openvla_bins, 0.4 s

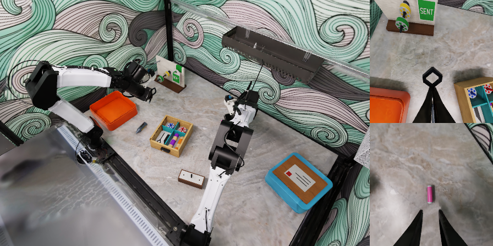R 217 -7 995, -17 14 98, 95 -25 20, 31. L -172 -131 1011, 39 17 91, 82 38 -42, 5. Camera 821, 0 -64 -77

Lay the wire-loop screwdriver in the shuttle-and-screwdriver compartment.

128 128 128 128 128 128 88 139 156 102 97 111 136 0
